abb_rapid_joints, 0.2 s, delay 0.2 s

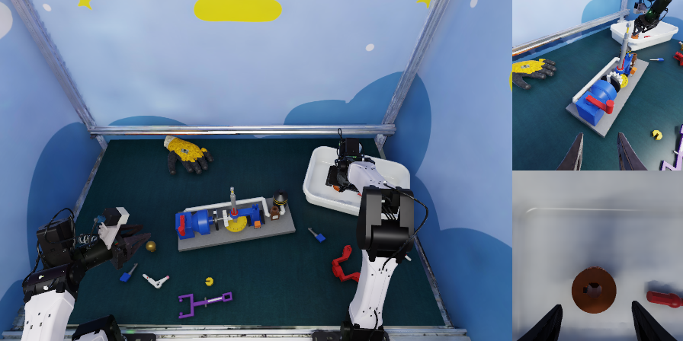R joints -4 119 88 -32 7 12, 496 -369 59, 44 -16 -88, -32 -95 1, 64. L joints 18 42 32 -32 56 36, 233 235 198, 65 -66 -38, -71 -70 -1, 33. Camera -125 -58 883, 64 -1 -77, -1 -100 0
T_ROB_R: MoveAbsJ [-4.3,119.0,87.9,-31.7,7.2,11.6], vmax, fine, tool0;
T_ROB_R: g_MoveTo 64.2;
T_ROB_L: MoveAbsJ [17.5,42.0,32.3,-31.9,55.9,36.0], vmax, fine, tool0;
T_ROB_L: g_MoveTo 32.6;

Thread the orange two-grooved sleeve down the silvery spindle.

T_ROB_R: MoveAbsJ [-4.1,121.3,89.4,-29.6,7.5,12.2], vmax, fine, tool0;
T_ROB_R: g_MoveTo 65.5;
T_ROB_L: g_MoveTo 32.9;
